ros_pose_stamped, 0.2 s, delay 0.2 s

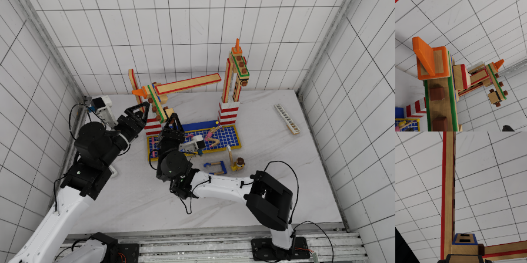R 351 61 332, 98 -10 15, 18 37 -91, 31. L 342 145 392, 88 -48 -5, -22 -49 85, 64. Camera -99 -2 933, 55 -2 -83, -4 -100 0
right_pose: {position: {x: 0.3508, y: 0.0605, z: 0.3324}, orientation: {x: -0.334, y: 0.560, z: -0.451, w: 0.610}}
right_gripper: {position: 0.0306}
left_pose: {position: {x: 0.3417, y: 0.1455, z: 0.3921}, orientation: {x: 0.701, y: 0.183, z: 0.502, w: 0.472}}
left_gripper: {position: 0.0637}

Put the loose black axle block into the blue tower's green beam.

right_pose: {position: {x: 0.3545, y: 0.0689, z: 0.3493}, orientation: {x: -0.293, y: 0.556, z: -0.418, w: 0.656}}
right_gripper: {position: 0.0000}
left_pose: {position: {x: 0.3426, y: 0.1449, z: 0.3890}, orientation: {x: 0.702, y: 0.184, z: 0.501, w: 0.472}}
left_gripper: {position: 0.0647}
